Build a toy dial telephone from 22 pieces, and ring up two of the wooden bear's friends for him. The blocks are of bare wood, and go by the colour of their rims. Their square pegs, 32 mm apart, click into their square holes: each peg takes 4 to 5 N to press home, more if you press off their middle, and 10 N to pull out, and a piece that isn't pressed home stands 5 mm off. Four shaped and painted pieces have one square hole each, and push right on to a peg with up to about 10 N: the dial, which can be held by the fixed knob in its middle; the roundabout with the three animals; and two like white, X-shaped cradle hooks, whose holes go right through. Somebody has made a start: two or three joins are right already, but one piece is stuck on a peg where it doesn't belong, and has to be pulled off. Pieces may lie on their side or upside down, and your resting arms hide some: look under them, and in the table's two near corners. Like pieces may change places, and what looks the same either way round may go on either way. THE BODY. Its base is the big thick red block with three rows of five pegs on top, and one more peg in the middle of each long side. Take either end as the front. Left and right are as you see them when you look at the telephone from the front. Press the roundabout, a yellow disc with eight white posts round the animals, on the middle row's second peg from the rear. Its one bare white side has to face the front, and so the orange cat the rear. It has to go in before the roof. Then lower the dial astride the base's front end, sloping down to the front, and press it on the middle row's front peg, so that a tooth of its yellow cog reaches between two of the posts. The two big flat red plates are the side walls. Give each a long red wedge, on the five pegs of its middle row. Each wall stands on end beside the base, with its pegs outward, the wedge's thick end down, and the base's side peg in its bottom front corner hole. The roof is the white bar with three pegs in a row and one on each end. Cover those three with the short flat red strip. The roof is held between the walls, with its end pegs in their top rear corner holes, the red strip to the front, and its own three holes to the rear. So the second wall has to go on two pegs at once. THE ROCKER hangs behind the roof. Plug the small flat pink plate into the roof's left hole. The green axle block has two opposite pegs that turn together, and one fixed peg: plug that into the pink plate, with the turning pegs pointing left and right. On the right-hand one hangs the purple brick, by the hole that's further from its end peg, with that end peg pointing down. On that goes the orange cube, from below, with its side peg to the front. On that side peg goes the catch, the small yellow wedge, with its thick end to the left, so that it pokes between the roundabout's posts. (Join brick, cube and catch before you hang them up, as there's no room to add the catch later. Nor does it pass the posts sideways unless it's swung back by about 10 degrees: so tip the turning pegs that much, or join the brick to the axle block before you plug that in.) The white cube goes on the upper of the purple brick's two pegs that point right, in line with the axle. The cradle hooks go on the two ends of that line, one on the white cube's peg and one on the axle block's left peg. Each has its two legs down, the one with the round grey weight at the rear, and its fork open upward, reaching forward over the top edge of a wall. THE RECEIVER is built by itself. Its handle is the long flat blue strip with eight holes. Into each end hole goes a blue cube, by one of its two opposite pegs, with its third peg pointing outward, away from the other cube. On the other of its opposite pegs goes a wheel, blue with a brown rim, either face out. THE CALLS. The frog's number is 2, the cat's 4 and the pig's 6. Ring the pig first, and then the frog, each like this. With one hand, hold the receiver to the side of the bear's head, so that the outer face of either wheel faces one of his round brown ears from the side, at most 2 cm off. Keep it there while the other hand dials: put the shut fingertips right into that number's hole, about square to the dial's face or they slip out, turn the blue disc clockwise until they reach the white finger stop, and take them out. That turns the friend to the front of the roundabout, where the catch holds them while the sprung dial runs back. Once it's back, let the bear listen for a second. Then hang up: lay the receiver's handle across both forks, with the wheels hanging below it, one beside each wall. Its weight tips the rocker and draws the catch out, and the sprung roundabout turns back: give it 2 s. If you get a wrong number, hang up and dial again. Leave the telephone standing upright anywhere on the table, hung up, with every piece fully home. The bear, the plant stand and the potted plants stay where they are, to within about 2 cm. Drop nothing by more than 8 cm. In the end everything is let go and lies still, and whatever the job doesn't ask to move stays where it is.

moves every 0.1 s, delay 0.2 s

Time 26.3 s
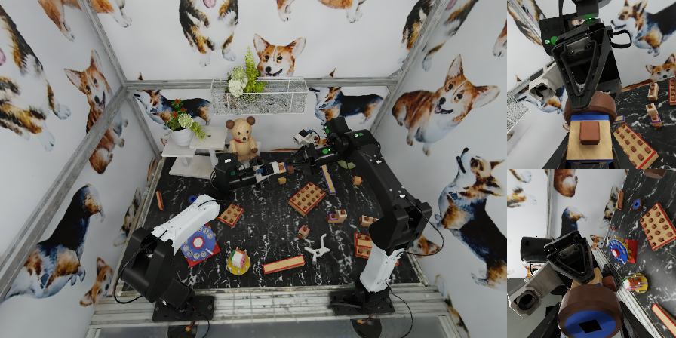C549 R531634374405528489525593527051 L528637370595503533526554420031

L500500499500500500470
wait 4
R501499501 L498502501499499500490
R503498501501501500490 L497504503498498501490
R505497502 L495507506497497502490
R506496502501502500490 L493510508496497502490
R507495502502502501490 L492514509495496503490
R508494503502503501490 L491517510494495503490
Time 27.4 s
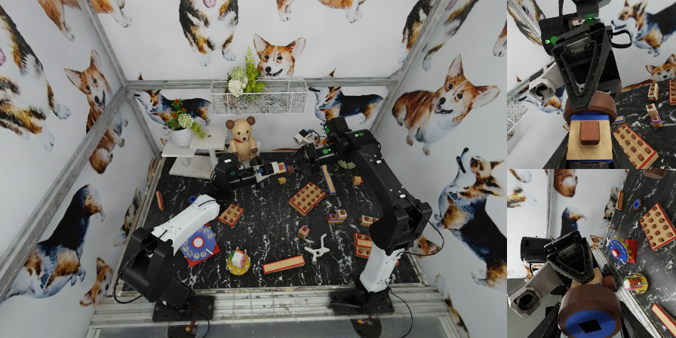C549 R531634373405528489525593527051 L528636370595503533526554420031

R511493504502503501490 L489521512493494504490
R513492505503504501490 L487524514491493505490
R515490505503504501490 L484528516490492506490
R517489506504505501490 L482531518489491506490
R518488507504506501490 L480533520488490507490
R519487507504506501490 L479536521487489507490
R519487507504506501490 L479536521487489507490
R519487507504506501490 L479536521488489507490
R519487507504506501490 L479536520488489507490
